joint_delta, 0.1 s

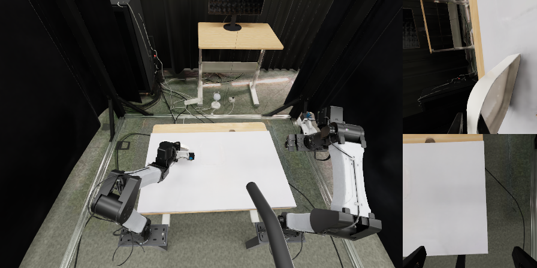R joints -13 77 97 -83 -5 -11, 279 -360 334, 45 -2 -89, -2 -100 0, 95. L joints -20 90 36 30 -3 89, 411 170 158, 88 -27 -40, -38 12 -92, 16. Camera -121 70 924, 62 -3 -79, -2 -100 2

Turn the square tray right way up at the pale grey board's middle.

L505531551463509504486
